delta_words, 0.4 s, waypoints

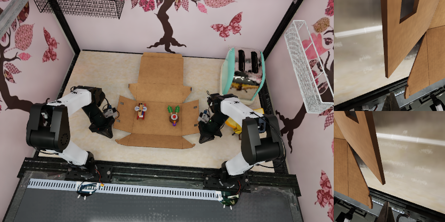R 172 852 331, -40 85 -34, 91 41 -2, 0. L -246 853 353, 35 86 -38, 91 -40 -8, 0. Camera 915, 2 87 50, 100 -2 0

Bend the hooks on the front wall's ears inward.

R left 1 down 5 near 13 tipnear 4 L right 1 down 1 near 13 tipnear 5
